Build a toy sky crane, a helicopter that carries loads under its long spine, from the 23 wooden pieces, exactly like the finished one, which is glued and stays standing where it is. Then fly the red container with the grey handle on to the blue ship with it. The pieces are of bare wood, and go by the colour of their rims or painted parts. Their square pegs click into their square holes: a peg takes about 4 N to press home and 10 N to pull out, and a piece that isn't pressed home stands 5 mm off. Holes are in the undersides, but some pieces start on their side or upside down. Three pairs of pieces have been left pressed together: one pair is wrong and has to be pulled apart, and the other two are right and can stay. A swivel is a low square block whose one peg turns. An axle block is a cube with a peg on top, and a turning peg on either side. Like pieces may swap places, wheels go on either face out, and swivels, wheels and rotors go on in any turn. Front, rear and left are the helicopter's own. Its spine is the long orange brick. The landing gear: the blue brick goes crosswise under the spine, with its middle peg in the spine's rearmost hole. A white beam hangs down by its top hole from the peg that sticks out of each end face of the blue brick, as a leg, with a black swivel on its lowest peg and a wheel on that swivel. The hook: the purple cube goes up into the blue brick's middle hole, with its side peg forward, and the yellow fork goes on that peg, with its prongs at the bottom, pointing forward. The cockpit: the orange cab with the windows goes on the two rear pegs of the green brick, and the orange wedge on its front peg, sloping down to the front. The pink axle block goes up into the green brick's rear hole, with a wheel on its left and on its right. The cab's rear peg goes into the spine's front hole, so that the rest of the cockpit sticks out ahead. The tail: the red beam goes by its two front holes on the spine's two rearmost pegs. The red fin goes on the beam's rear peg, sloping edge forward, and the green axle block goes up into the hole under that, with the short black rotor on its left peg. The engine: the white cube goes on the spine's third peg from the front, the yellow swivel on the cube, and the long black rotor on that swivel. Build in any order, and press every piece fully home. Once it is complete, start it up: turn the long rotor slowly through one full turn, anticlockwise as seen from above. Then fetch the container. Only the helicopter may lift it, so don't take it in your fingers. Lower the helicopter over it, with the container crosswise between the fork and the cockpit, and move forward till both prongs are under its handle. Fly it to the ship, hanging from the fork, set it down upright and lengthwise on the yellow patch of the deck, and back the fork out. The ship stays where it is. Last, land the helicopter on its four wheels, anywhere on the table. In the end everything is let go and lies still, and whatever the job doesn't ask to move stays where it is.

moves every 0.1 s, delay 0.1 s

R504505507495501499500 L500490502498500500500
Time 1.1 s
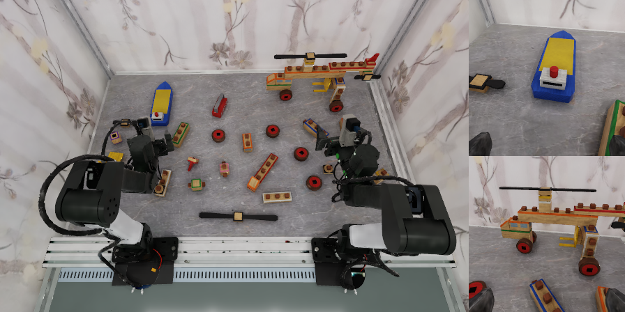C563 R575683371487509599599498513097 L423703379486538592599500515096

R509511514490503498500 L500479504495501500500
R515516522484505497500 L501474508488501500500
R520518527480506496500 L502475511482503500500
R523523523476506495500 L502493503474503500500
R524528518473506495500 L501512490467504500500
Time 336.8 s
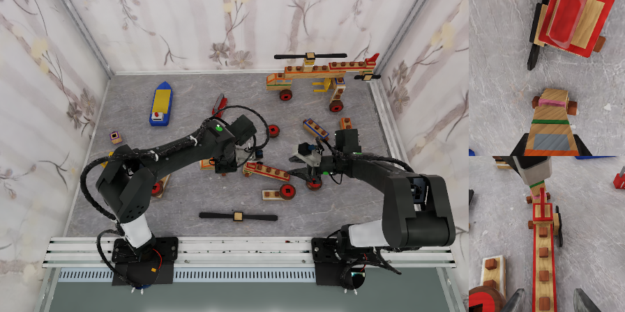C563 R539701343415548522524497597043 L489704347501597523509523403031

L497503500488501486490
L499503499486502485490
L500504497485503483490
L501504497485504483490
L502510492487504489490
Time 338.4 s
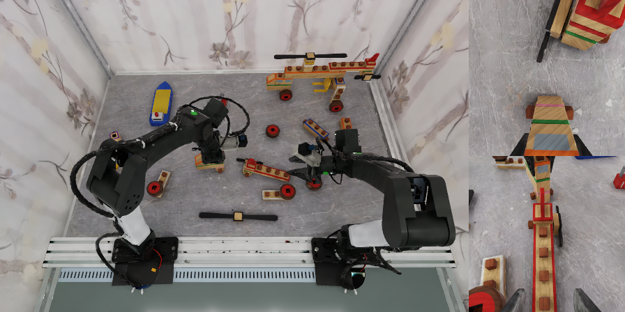C563 R539701343415548522524497597043 L484705351523597506514503401031

L506514485496503504490
L505514487494502507490
L505514488490502507490
L504514489488501505490
L503514488488501501490
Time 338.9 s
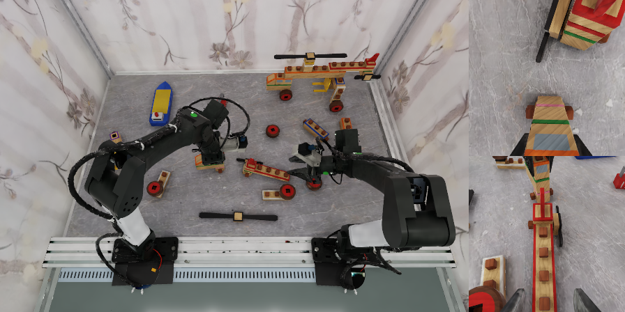C563 R539701343415548522524497597043 L484705351522597506513504401031

L501514487490501498490
L503514486492502498490
L504514485494502500490
L508507487496503499490
L510500491498502498490
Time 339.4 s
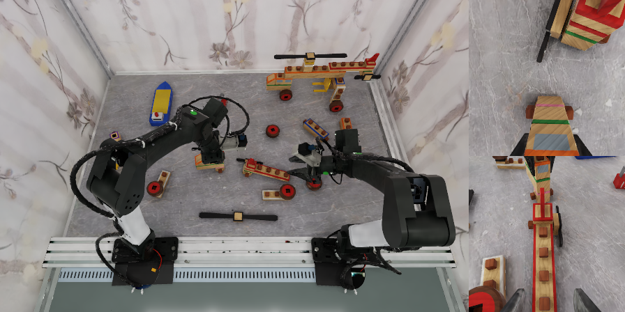C563 R539701343415548522524497597043 L484705351523597506514502401031

L511497493498502497490
L513494494499502496490
L512494494499503496490
L512494494499502496490
L512495494499502497490
L512495494499502497490
L512495494499502496490
L512494494499503496490
L512495495499502497490
L508495497499501497490
L505495500
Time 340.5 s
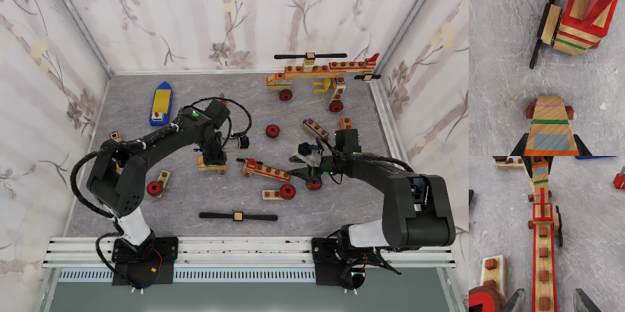C563 R539701343415548522524497597043 L486705349525597504511501401031

L502495501
L502495502
L501496502
L500497502
hold
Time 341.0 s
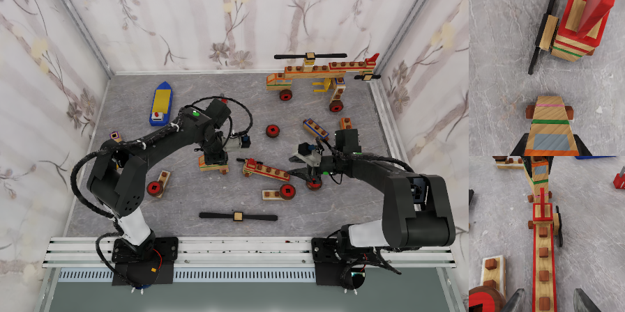C563 R539701343415548522524497597043 L487704350527596504512501401031

hold
hold
hold
hold
hold
R499498514500500496535
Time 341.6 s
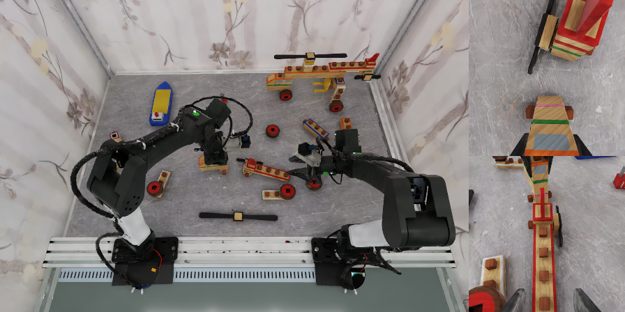C563 R539701343415548522524497597043 L487704350526596504512501401031

R499497527499499492535
R498496541499498487519
R498497545499497483500
R499501539498497482500
R499505536496496480500
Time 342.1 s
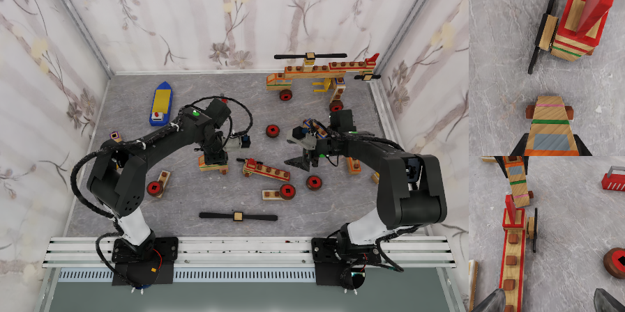C563 R538698357420556520521494598077 L487704350526596504512501401031

R500508535495496478500
R501509528496496480500
R501510527496495478500
R501511528495494476500
R499511532495492474500
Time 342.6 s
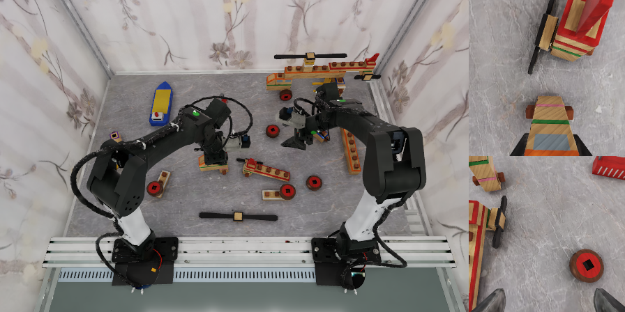C563 R536698375434574514512492599077 L487704350526596504512501401031

R501513529495490473500
R504515519495490472500
R506516513494489473500
R508514502494492479500
R508514500494492479500
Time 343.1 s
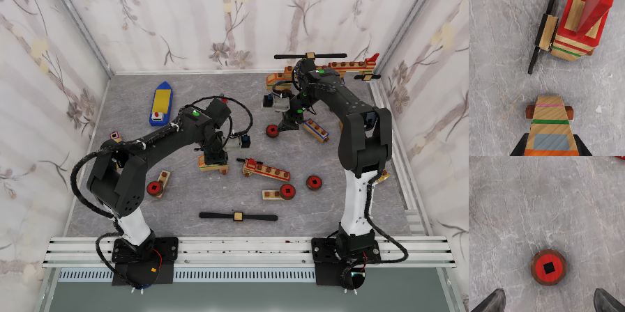C563 R533701388453588508499491600077 L487704350526596504512501401031

R509513498494492479500
R507510500496492482500
R506512496496494487500
R507513491496496490500
R506513493497497492500
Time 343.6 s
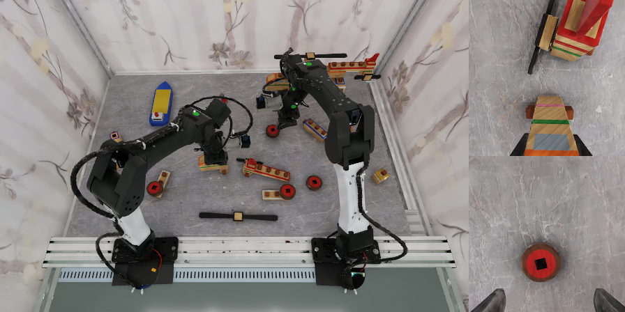C563 R533704390468595501489495599077 L487704350526596504512501401031

R503513496498498494500
R501514496498498494500
R501515497498498495500
R502513497498498495500
R502511497498499496500
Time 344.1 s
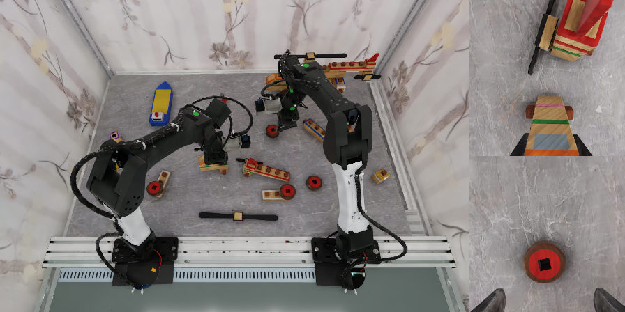C563 R533706390471596500488496599077 L487704350526596504512501401031

R503509497499499496500
R502507497499499496500
R502507497499499496500
R503507496498499496500
R502507496498499497500
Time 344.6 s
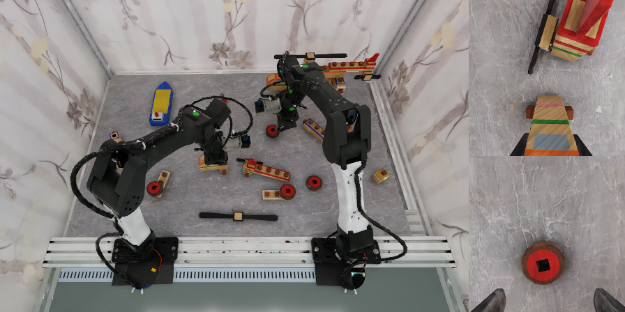C563 R533707390472596501488496599077 L487704350526596504512501401031

R503506496498499497500
R502504497
R501502497
R501501498
hold
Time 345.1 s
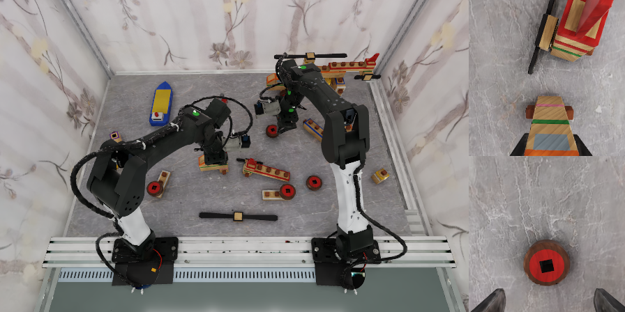C563 R533709389475597499487498599077 L487703350526596504512501401031

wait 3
R497508500
R495516499
R494517499
R493517501
R493514505
